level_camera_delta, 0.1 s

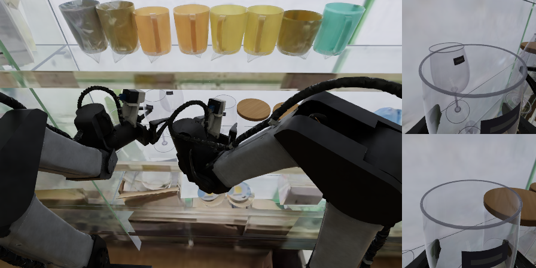R 53 385 447, 44 8 90, 90 5 -44, 77. L -131 379 473, 65 8 76, 76 1 -65, 77. Camera 513, -1 69 72, 100 1 0

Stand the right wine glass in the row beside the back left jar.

R500515502496499495513 L500500500500500500489
